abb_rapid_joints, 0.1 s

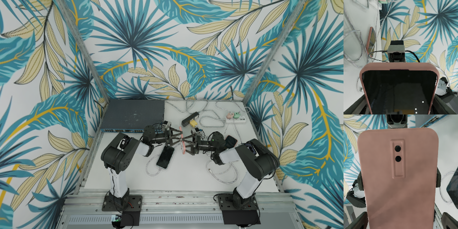R joints 25 101 28 70 -59 89, 269 -23 158, 11 99 -2, -5 -1 -100, 92. L joints -25 109 41 68 58 -90, 316 -2 161, 11 -99 -1, 2 -1 100, 74. Camera -106 59 897, 62 -2 -78, -1 -100 1
T_ROB_R: MoveAbsJ [24.7,100.6,28.1,69.9,-59.0,88.9], vmax, fine, tool0;
T_ROB_R: g_MoveTo 91.6;
T_ROB_L: MoveAbsJ [-25.1,109.2,40.7,68.1,58.4,-89.7], vmax, fine, tool0;
T_ROB_L: g_MoveTo 74.3;

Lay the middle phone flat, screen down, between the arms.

T_ROB_R: MoveAbsJ [25.2,101.1,28.9,71.1,-57.5,88.7], vmax, fine, tool0;
T_ROB_R: g_MoveTo 88.7;
T_ROB_L: MoveAbsJ [-25.2,109.2,40.7,67.7,57.9,-89.6], vmax, fine, tool0;
T_ROB_L: g_MoveTo 59.5;
